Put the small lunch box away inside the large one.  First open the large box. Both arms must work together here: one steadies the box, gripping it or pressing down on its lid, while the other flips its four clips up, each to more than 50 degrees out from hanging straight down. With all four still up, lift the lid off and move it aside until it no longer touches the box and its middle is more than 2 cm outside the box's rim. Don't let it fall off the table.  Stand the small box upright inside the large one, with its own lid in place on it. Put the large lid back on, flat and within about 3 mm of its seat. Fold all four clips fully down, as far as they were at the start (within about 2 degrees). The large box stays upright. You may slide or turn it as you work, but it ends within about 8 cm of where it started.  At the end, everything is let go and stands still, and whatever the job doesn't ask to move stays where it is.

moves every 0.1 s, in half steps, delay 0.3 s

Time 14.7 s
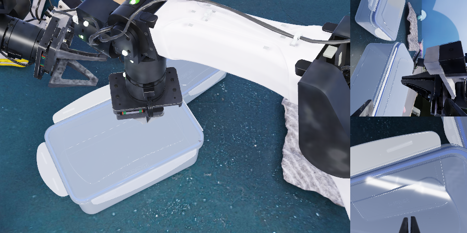C560 R487663341493600504598506517000 L469651360590537477535407489078

R507460517503498518514 L501492504522498544487
R531468519498494528513 L499498506524496550487
R551472520494492536522 L506502501524496554481
R553460529496490545512 L507500500527496557488
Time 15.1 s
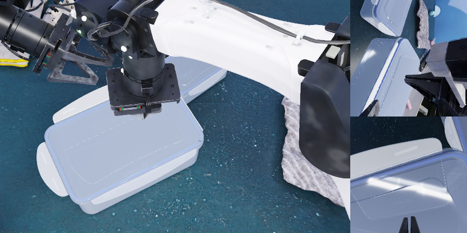C560 R486661342491599506598508517001 L471649358582552477549414484062

R535456529500488552519 L507506500527494557481
R522464521501484553513 L507510503528492559487
R518474512499482553519 L507512503528490559481
R515476511499482553513 L508510504529488558487
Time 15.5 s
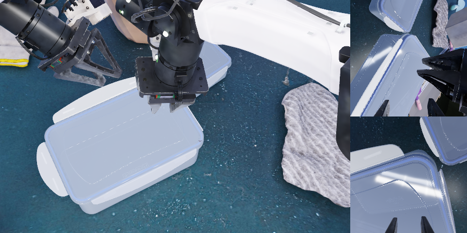C560 R495660345478598500597521514026 L474650354568570478566429477038

R513476511500482554519 L507508507531486557484
R511474509501484553513 L510506510533486555490
R508476504503484555518 L514504512534486554490
R505476504503484555512 L518502514536486553500
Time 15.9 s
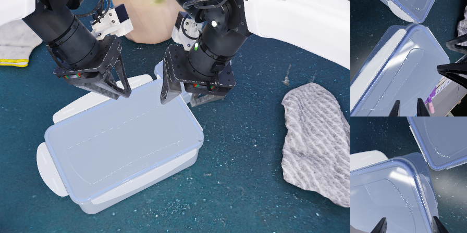C560 R501660348459591494590542514051 L479654348546587481582450471013

R503478500503484555510 L519508513534484554500
R503478500504484556500 L517518510530484555500
R502482499502484558500 L504530519525484541500
R500486497501484556500 L491534529523484525500
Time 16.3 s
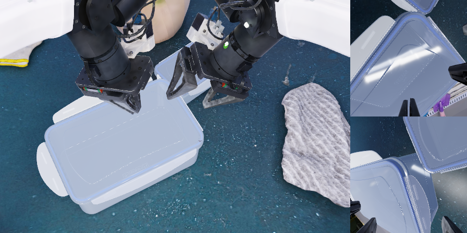C560 R504661349441580489579560513072 L484658343523597489590475465000

R499492496501486556500 L477534529516486518500
R500502493497486554500 L471538521510488517500
R497500490499488540500 L475532520509490516500
R497496492501490536500 L468544513505492521500
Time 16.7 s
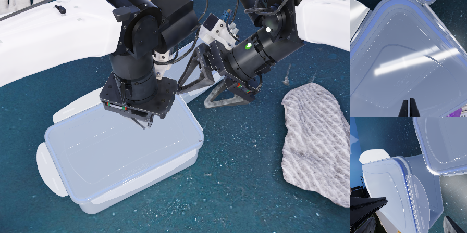C560 R506661350425564485563577512074 L487663340505600493594493466000

R497490492503492532500 L461552508502492523500
R500494493502494530500 L459560505499492526500
R503500493502494526500 L454564501497492530500
R501498492502494523500 L453570500495492531500
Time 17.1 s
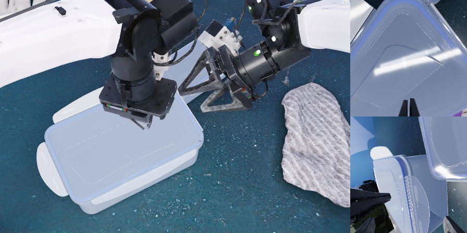C560 R506663349416550480549586511074 L487664340505600493594493467000

R503496493502496520500 L450574496493492532500
R504496492503496518500 L450574496493494532500
R506502491500496524500 L452572498493494532500
R506508491498496531500 L452572498493494532500
